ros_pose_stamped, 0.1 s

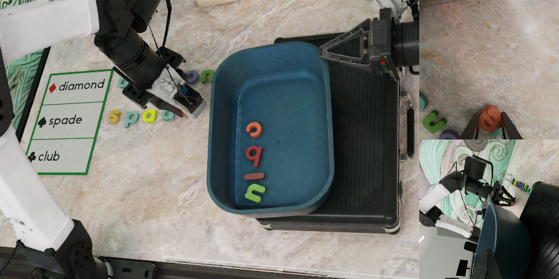R 320 -48 132, -1 100 -4, 24 -3 -97, 0. L 304 217 25, -12 -21 -97, -84 54 -1, 24. Camera -121 -205 779, 40 40 -83, 17 -92 -36
right_pose: {position: {x: 0.3204, y: -0.0483, z: 0.1321}, orientation: {x: -0.714, y: -0.091, z: -0.078, w: 0.689}}
right_gripper: {position: 0.0000}
left_pose: {position: {x: 0.3037, y: 0.2174, z: 0.0251}, orientation: {x: 0.476, y: -0.871, z: 0.066, w: 0.105}}
left_gripper: {position: 0.0237}

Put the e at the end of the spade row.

right_pose: {position: {x: 0.3204, y: -0.0485, z: 0.1321}, orientation: {x: -0.714, y: -0.091, z: -0.079, w: 0.690}}
left_pose: {position: {x: 0.2992, y: 0.2188, z: 0.0145}, orientation: {x: 0.480, y: -0.867, z: 0.054, w: 0.118}}
left_gripper: {position: 0.0194}
